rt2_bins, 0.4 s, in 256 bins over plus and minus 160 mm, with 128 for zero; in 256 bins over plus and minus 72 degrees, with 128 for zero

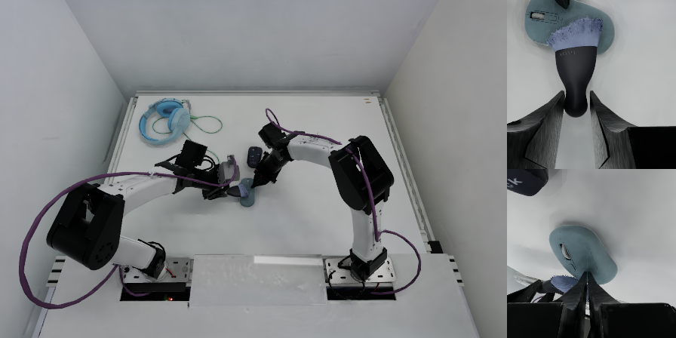R 284 10 43, -1 44 -90, -49 -79 -38, 0. L 246 109 68, 13 -70 -70, -99 -16 -2, 25. Camera -110 13 856, 49 0 -87, 0 -100 0

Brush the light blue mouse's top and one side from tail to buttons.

0 128 128 128 128 128 128 255 140 127 128 130 130 131 255
